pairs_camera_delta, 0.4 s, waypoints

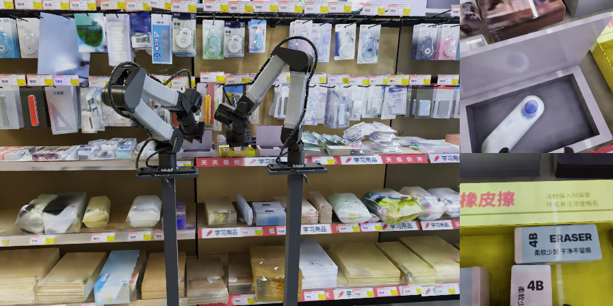R 33 -19 1467, -2 55 84, 100 -5 6, 36. L -137 -50 1417, 15 51 85, 98 4 -19, 35. Camera 329, 0 -98 -22

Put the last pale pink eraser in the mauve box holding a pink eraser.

R: position x=+1 y=+3 z=+0 rotation rx=-0.3 ry=-0.2 rz=-0.1 grip=-5 | L: position x=+2 y=-3 z=+1 rotation rx=+0.6 ry=-0.3 rz=-0.4 grip=+1
